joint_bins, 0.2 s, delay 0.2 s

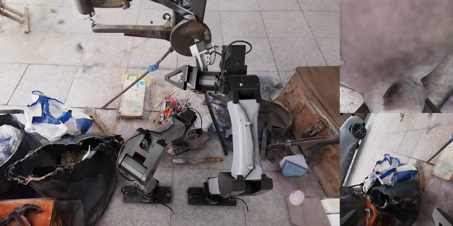R joints 4 79 107 -69 -59 16, 272 30 431, 32 89 -34, 45 -45 -77, 91. L joints -32 88 48 -48 1 31, 210 9 21, 3 -2 -100, -89 -45 -2, 58. Camera -154 39 933, 52 1 -86, 3 -100 0

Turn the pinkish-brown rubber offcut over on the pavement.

128 128 128 128 128 128 255 131 104 116 135 134 109 131
